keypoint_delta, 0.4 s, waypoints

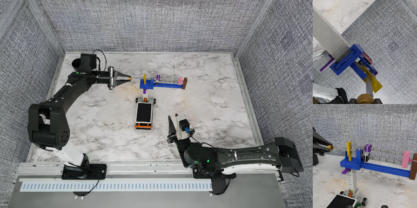R 80 671 310, -30 -2 95, 95 1 30, 28. L -119 696 521, 94 29 18, 7 -68 73, 18. Camera 923, 2 87 48, 100 -2 0

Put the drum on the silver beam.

R500500500495500498504500501 L504494502497514491499491518
